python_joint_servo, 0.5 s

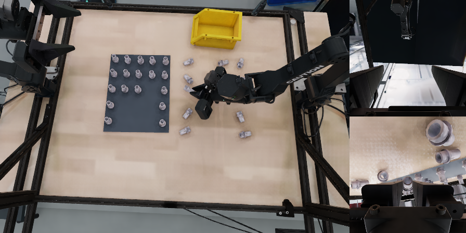R joints 9 97 32 27 22 28, 4 -65 46, 25 77 -58, -89 41 17, 15. L joints 0 25 44 -20 0 1, 0 223 362, 0 -100 -4, 100 0 1, 80. Camera -296 -3 768, 28 0 -96, 4 -100 1
right.servo_j([0.160, 1.689, 0.556, 0.471, 0.377, 0.492])
right.gripper.move(0.015)
left.servo_j([-0.001, 0.444, 0.761, -0.358, -0.007, 0.012])
left.gripper.move(0.080)

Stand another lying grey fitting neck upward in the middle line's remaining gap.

right.servo_j([0.137, 1.689, 0.718, 0.230, 0.347, 0.767])
right.gripper.move(0.000)
